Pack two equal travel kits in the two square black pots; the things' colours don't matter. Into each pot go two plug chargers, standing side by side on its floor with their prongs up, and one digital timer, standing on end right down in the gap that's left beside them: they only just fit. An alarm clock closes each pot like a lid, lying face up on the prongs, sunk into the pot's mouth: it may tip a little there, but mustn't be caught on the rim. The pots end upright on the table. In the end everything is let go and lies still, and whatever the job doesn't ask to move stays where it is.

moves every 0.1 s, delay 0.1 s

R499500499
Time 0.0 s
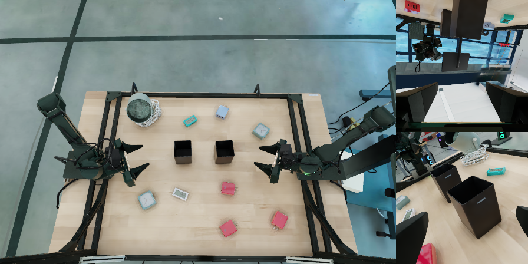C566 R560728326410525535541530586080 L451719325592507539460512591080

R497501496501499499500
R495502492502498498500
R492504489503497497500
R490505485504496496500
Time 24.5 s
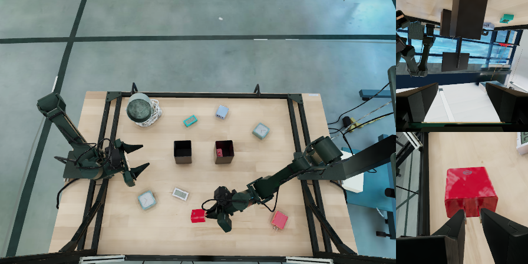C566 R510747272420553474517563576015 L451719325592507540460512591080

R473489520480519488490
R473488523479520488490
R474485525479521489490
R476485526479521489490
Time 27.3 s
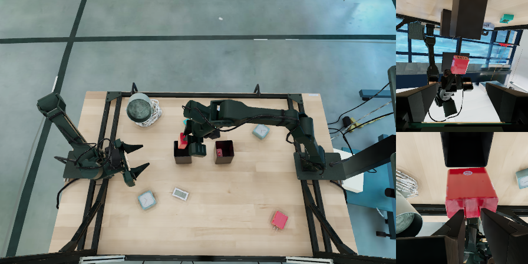C566 R487708338443582499506502400015 L451719325592507540460512591080

hold
hold
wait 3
R500506500500500498490
R500512500500500496490
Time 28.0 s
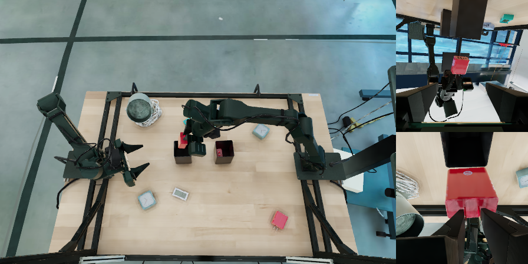C566 R487708339443582498505502400015 L451719325592507540460512591080

R501515501500501495490
R500516500499500495490
R500515501499500495490
R500515500499500495490
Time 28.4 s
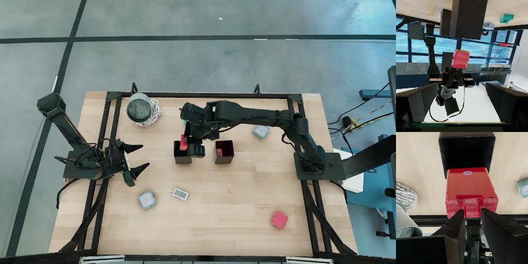C566 R487714339449586498505500400015 L451719325592507540460512591080

R501516501500501494490
R501515500500500494490
R500510500499500497490
R499510500499500498490
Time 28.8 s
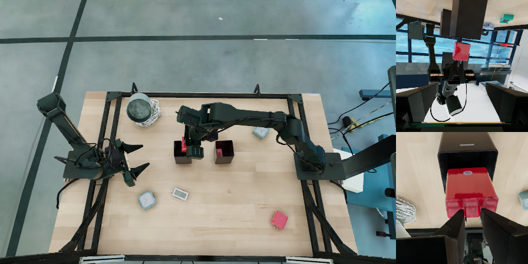C566 R487719339455589497505499400015 L451719325592507540460512591080

R499513500
R499515500500500498490
R500517500500500497490
R500515501
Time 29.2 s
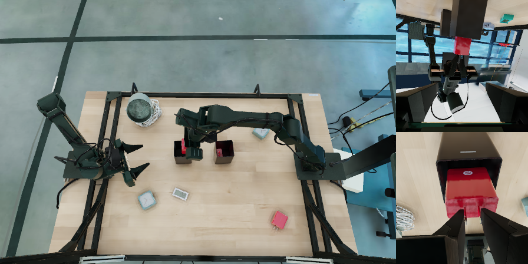C566 R487724339457590497504499400015 L451719325592507540460512591080

R501515502500500498490
R501516502
R500515502500500498490
R500511501
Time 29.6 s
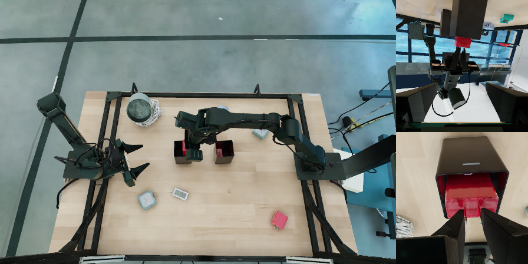C566 R487730339460591497504498400015 L451719325592507540460512591080

R500508501
R501512501500500498490
R501516502
R501516502
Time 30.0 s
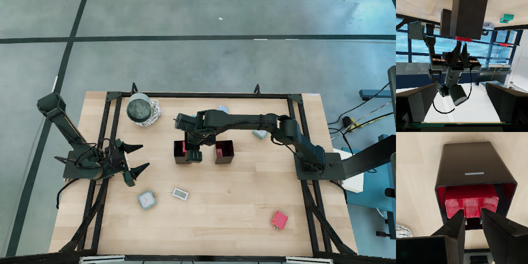C566 R487735340461592497504498400015 L451719325592507540460512591080

R501509501500500499490
R500507500
R499506500500500499490
R500508501
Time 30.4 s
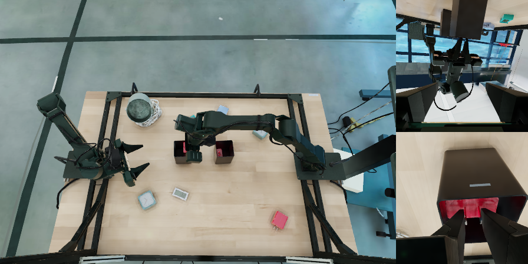C566 R487738341462593497504498400015 L451719325592507540460512591080

R500508501
R500506500
R500504499
R500502500500500500514
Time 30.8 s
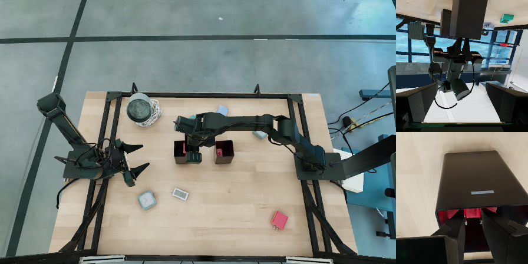C566 R487741341463593497504498400015 L451719325592507540460512591080

R501501500500500499505
hold
hold
hold
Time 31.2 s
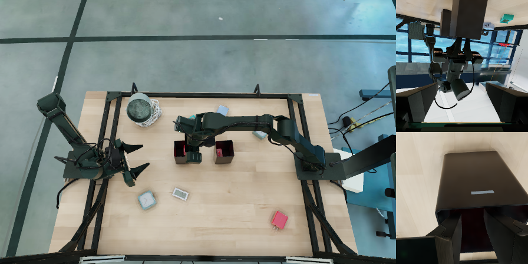C566 R487741341463593497504498400020 L451719325592507540460512591080

hold
hold
R500495500
R500491499
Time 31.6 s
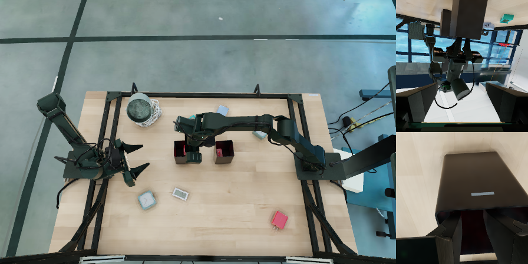C566 R487741341464593497504498400020 L451719325592507540460512591080

R500487500
R501488500
R500486500500500501540
R500487500500500501540
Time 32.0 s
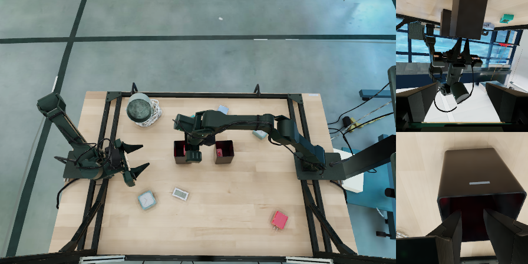C566 R487737341464593496504498400026 L451719325592507540460512591080

R500485499500500500538
R500485500500500500519
R500484500500500500508
R500485500
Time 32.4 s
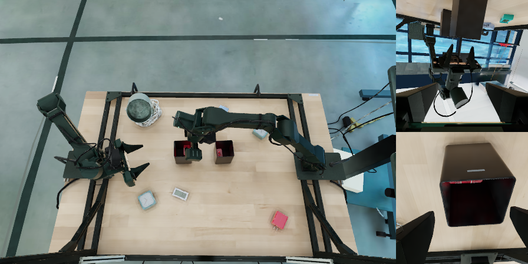C566 R487731341463593497504498400069 L451719325592507540460512591080

R501491500
R500497500
hold
hold
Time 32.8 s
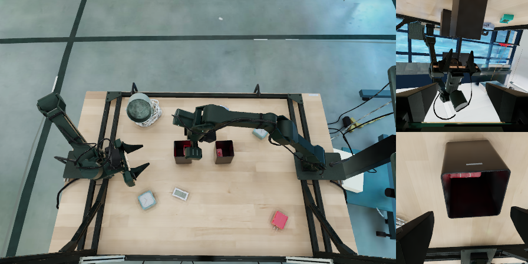C566 R487728341464593497504498400069 L451719325592507540460512591080

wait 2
R500500501
R501501505501498500500
R504505510501496498500
R506506515502493498500
R508508520503492497500
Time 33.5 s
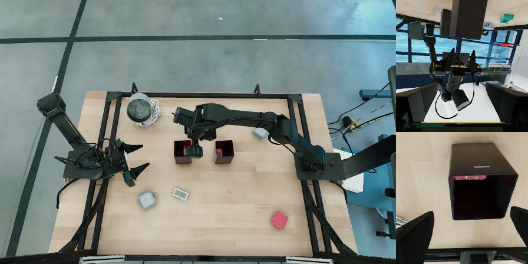C566 R488729343465594496508499400069 L451719325592507540460512591080

R509510523503490496500
R511510527503489496500
R513513529502487496500
R515514531502486496500
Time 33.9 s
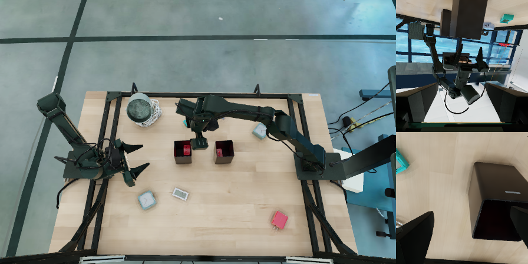C566 R492733352470595495522502402069 L451719325592507540460512591080

R518515532502484496500
R520515533501484496500
R522515533501483496500
R522514533500483497500
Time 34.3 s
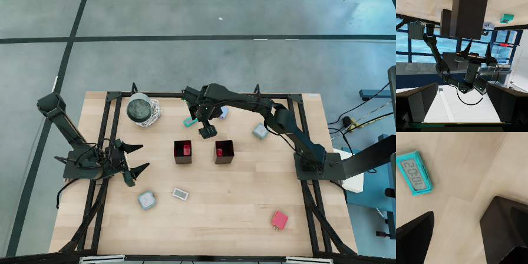C566 R500739365477597490543501410069 L451719325592507540460512591080

R524514532500483498500
R525514531499483499500
R526513529498483499500
R526512528498483500500
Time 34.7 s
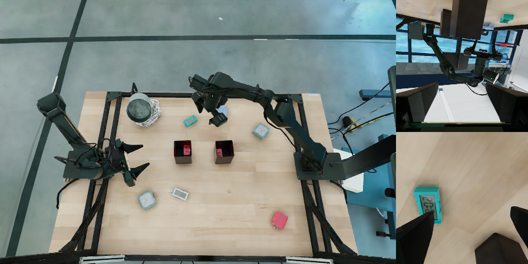C566 R510744378483597484563499422069 L451719325592507540460512591080

R525512526498484501500
R526511523497485501500
R524510522497486502500
R523509519497487502500
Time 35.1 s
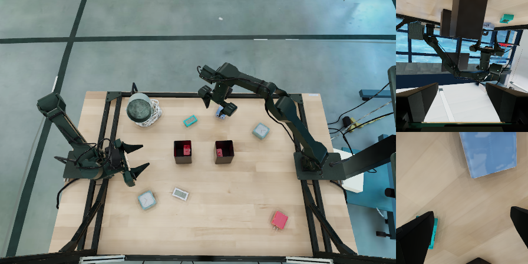C566 R520749388486596477578497438069 L451719325592507540460512591080

R521507517498488502500
R518505515498490503500
R516505511498491503500
R512504509498493502500
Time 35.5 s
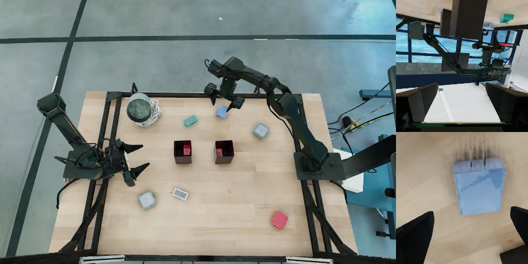C566 R529751394487595471587497451069 L451719325592507540460512591080

R509504506499495501500
R505502503500497501500
R502501501
hold
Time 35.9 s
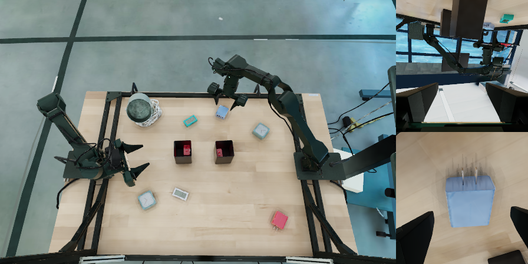C566 R532753396487594468590497456069 L451719325592507540460512591080

hold
hold
hold
R500504499
R499509497
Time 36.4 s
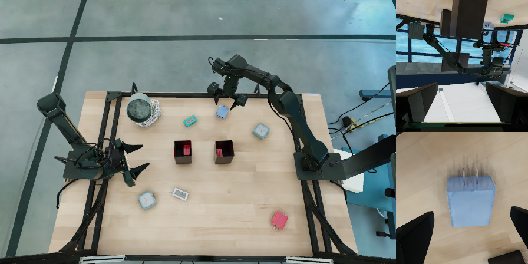C566 R532753396487594469590498456069 L451719325592507540460512591080

R498513496
R499513498
R499511499
R500510499
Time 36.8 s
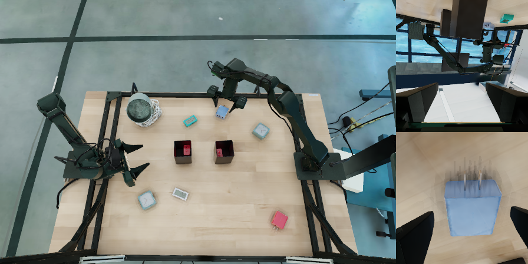C566 R532757395487594469590498457069 L451719325592507540460512591080

R499509499
R499509498
R499506499
R500503499500500500460
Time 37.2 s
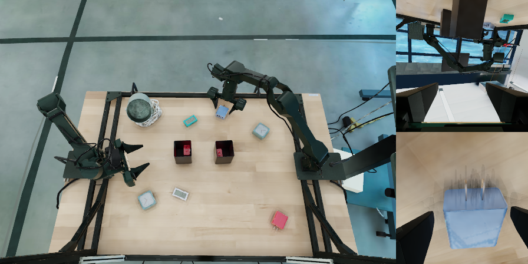C566 R532760395487594469590498457069 L451719325592507540460512591080

R501501500500501500460
R500500500499501500460
R500500500499500500460
R500499500500500501460
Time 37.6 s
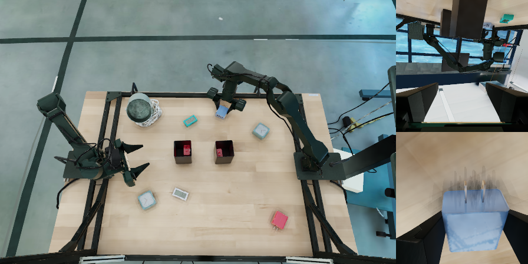C566 R531761395487594469590498456048 L451719325592507540460512591080

R500500500500500500460
R501497500
R500495501
R497493500507496502490
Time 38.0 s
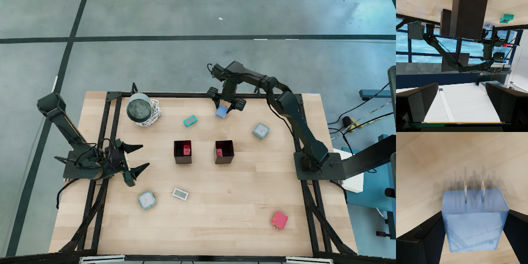C566 R531760395486594469590498456048 L451719325592507540460512591080

R493490500514492504490
R492491500517490504490
R492491500517489503490
R496495500511494502490
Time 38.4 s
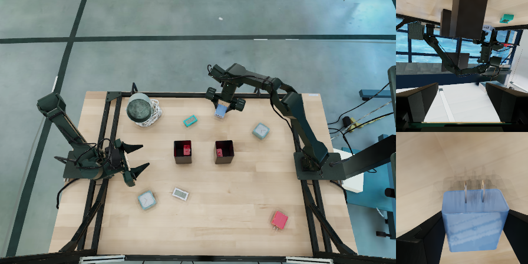C566 R529757394485597483594508467048 L451719325592507540460512591080

R499498501504498501490
hold
hold
hold
